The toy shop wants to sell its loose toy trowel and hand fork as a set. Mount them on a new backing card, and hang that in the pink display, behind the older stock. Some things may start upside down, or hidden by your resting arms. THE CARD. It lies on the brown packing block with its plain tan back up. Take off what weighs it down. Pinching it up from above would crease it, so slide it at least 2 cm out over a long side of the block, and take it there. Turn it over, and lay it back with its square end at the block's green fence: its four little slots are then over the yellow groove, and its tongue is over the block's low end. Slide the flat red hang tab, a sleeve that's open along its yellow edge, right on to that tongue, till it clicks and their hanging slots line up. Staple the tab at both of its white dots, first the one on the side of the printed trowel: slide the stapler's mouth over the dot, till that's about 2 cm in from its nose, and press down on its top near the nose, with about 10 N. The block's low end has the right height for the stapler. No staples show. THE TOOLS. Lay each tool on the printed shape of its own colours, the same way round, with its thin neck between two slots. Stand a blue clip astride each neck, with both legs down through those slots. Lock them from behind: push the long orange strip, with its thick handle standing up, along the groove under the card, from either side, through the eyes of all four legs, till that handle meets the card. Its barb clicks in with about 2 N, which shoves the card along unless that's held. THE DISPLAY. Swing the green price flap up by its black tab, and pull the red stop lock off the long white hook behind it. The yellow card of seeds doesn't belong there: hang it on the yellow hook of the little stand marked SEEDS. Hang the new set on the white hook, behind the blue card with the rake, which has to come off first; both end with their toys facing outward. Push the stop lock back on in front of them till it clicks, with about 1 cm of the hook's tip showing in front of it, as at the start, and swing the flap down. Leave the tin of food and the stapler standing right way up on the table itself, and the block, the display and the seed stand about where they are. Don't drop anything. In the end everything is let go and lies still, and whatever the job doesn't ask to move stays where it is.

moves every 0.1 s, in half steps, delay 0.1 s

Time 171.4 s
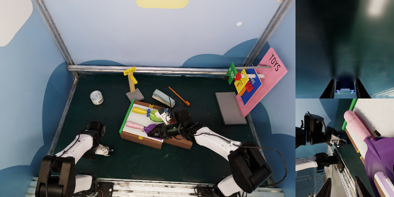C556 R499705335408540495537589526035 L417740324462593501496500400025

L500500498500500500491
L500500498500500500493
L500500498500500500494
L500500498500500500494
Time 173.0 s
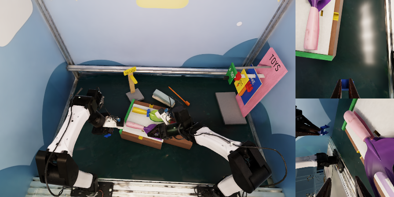C556 R499705335408540495538589526035 L457699339542590492485498401013

L670400543486520389490
L663414554490520392490
L637456547489518412490
L612488538488514429490
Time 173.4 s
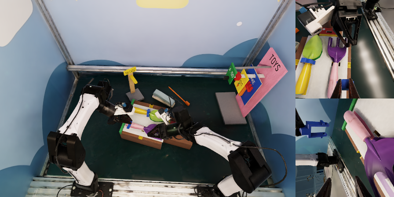C556 R499705335408540495538589526035 L480690347576562480476499403013

L575512520491508450490
L549526511494504462490
L524538503495502474490
L514546503497502482490
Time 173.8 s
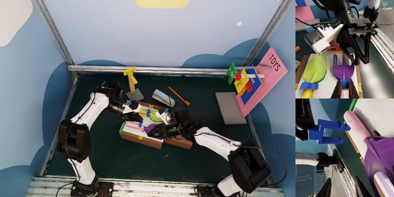C556 R499705335408540495538589526035 L491694350585546475471500404013

L512534503499502486490
L510516501499502486490
L510500501499502486490
L510498497497502486490
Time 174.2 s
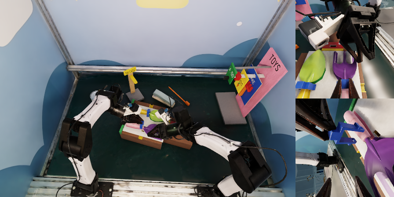C556 R499705335408540495538589526035 L491699350586544475471500404013

L510498497497502486490
L510498497497502486490
L508498496495502488490
L506498496498502492490
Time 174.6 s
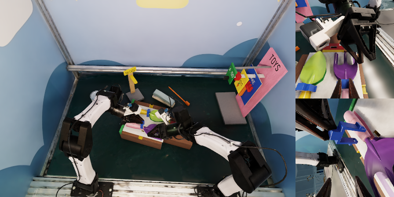C556 R499705335408540495538589526035 L492699351587542474471501404013

L504496496
L502498496
hold
hold
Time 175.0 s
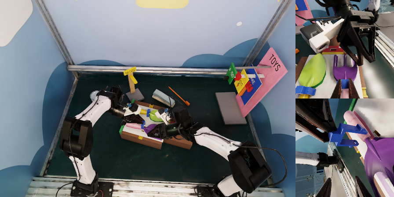C556 R499705335408540495538589526035 L492699350588539473471501404013

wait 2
L500508500
L498516500502502500490
L498514502
L498516504
L498518504498500500490
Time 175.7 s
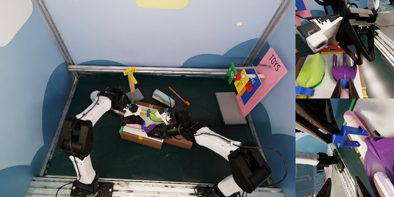C556 R499705335408540495538589526035 L492700350588539473470502405013

L498520504
L498522504
L498522504498500498490
L498518504
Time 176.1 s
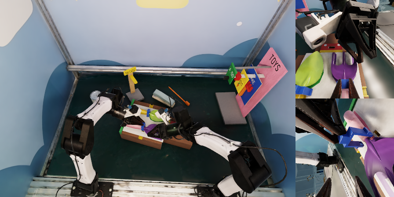C556 R499705335408540495538589526035 L492703350588538472469501405013

L498514506
L498508504
L498504504
L498502504
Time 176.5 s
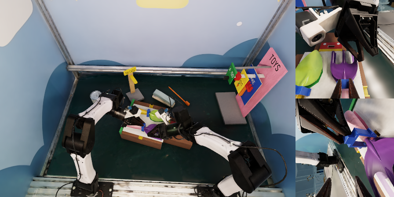C556 R499705335408540495538589526035 L492705350588538472469501405013

L498502504
L498502504
L498502502
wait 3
L502500500500500504490
L502500500502500508490
L500508502501498510490
L498514504499498510490
L498514504498498508490
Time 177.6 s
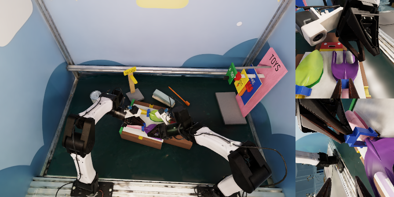C556 R499705335408540495538589526035 L493705350588538472469501405013

L498516502498500508490
L498518502498500508490
L498516502498500508490
L496512500500500508490
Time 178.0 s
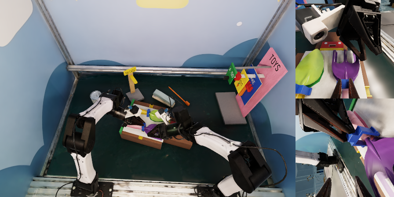C556 R499705335408540495538589526035 L493706351588538472470500405013

L496514500500500508490
L496520500500500506490
L496524500500500506490
L496528502
L496524502502500506490
L496524502502500506490
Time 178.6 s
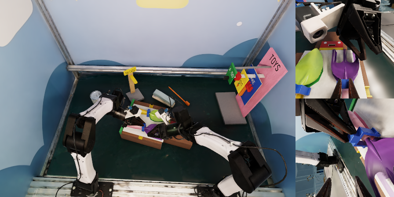C556 R499705335408540495538589526035 L493706351589537472470500405013

L496524500500500508490
L496524500500500508490
L496524500501500510490
L496524500501500510490
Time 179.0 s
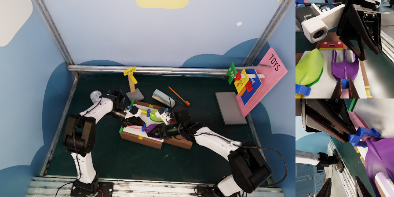C556 R499705335408540495538589526035 L493706351589536472470500405013

L496524500501500510490
L496524500501500510490
L496502504504500508490
L494480506506498506490
L492478504506498506490
L492478504506498506490
L496478502506498506490
L496478502506498506490
L496488502504498506490
L494496500504498508490
L494502500502498508490
L494504500502500508490
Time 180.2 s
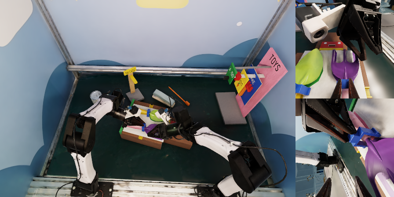C556 R499705335408540495538589526035 L493706351589536472471499404013

L496510498502500508490
L496514498504500508490
L498518498504500508490
L498524500504500508490
L496522500505500510490
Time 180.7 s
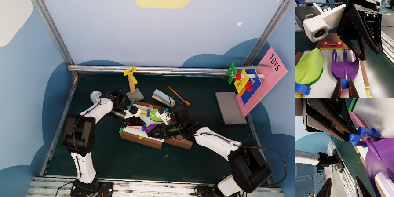C556 R499705335408540495538589526035 L493706351590535473471499404013

L496522500503500510490
L496522500505500512490
L496522500505500512490
L496522500505500512490
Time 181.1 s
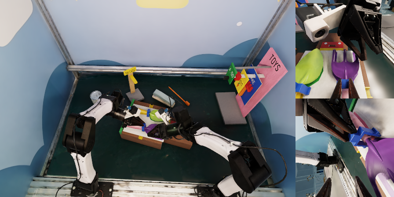C556 R499705335408540495538589526035 L493706351590534473472499404013

L496522498505502512490
L496522498505502512490
L496520498505502514490
L498510500507500512490
L498498500507500512490
L498496500507500512490
L498494500507500512490
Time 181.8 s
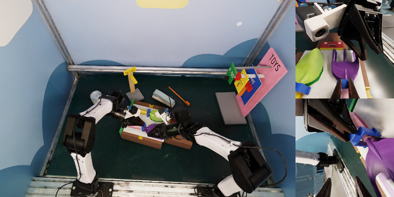C556 R499705335408540495538589526035 L493707351590534473472499404013

L496494500505500510490
L496494500504500508490
L496494502504500508490
L496494502504500508490
L496494502504500508490
L496494502504500508490
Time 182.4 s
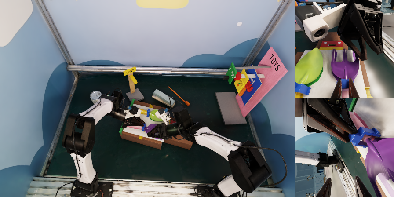C556 R499705335408540495538589526035 L493707351589536473472499404013

L496494502504498506490
L496492502
L500486500
L502486500
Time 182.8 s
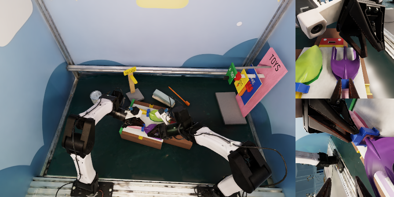C556 R499705335408540495538589526035 L492708351587541473471499404013

L502488500
L502490500
L502492500
L502494500
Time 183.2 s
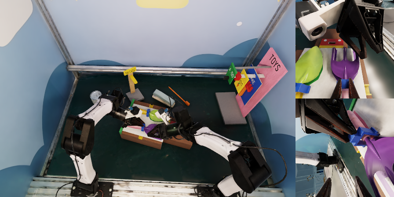C556 R499705335408540495538589526035 L492707350587541474471500404013

L502494500
L502496500
hold
hold
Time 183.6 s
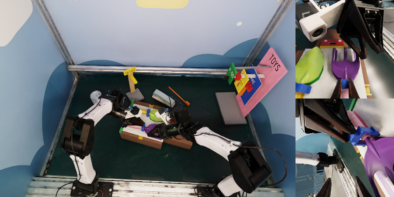C556 R499705335408540495538589526035 L493706351588541474471501404013

hold
hold
hold
hold
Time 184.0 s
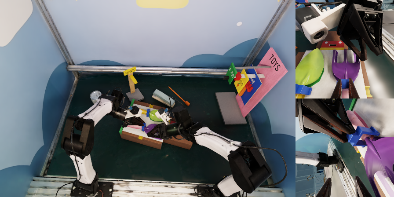C556 R499705335408540495538589526035 L493706351588539474472501404013

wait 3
L498508500
L498514500498500500490
L498518500
L498518502
L498518502
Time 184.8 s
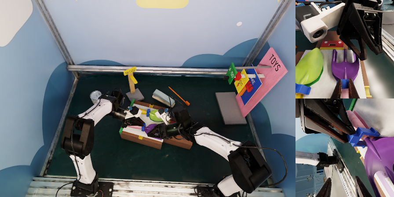C556 R499705335408540495538589526035 L493706350589538474472500404013

L500518502
L500520502
L500520502
L500520502
L500520502
L500520502
L500520500
L500518500
L500518500
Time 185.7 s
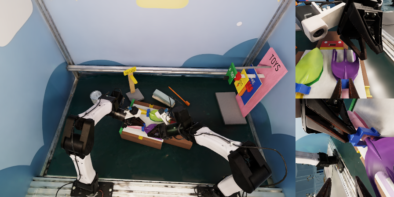C556 R499705335408540495538589526035 L493706350589537474472500404013

L500516500
L500510500
hold
hold
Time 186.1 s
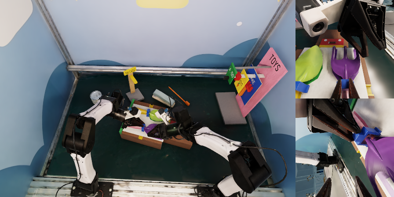C556 R499705335408540495538589526035 L492709351589537474472500404013

hold
R517500509504496492500 L500498500500500502524
R531500516505492484500 L500496500500500500524
R560506529508488468500 L500494500500500498518
R586524532506486456500 L502490500
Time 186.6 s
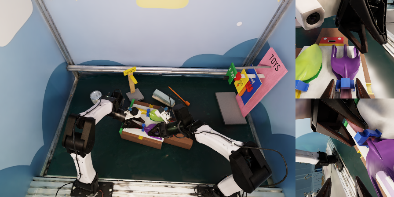C556 R501702337410543495540587530035 L492710351588539474472500404035

R611542548507484442500 L502490500
R625552558509480433500 L502490500
R640556581512480427500 L496446496
R651556594514482423500 L492400492
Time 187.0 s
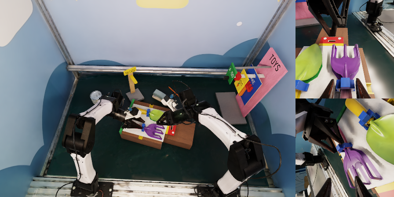C556 R514700352422562499556572541035 L492709351588539474472499404035

R657564600512482421500 L469396516495488514464
R657568598510482419500 L444408533494474530464
R653572598510482421500 L423470562481448561486
R651574600510482423500 L414528583466424584500
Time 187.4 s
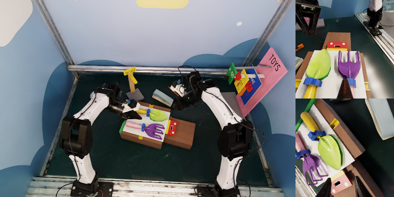C556 R535703375447585508574541553035 L488697356587545479478498403000

R641580601508486431500 L440564577464432578500
R633586601507490440500 L462572572469444564500
R615598586503494450500 L477580549480464539500
R598606579502496456500 L485594527485478523500
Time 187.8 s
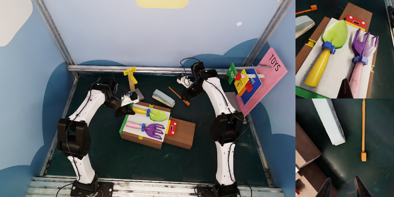C556 R553711396474595518580510559035 L480703365571570492509479403000

R562612537492496470500 L491572513493488512500
R530614508489498485500 L494544508496492506500
R515584489488500493500 L499518514502496504500
R512556491492500494500 L501510512
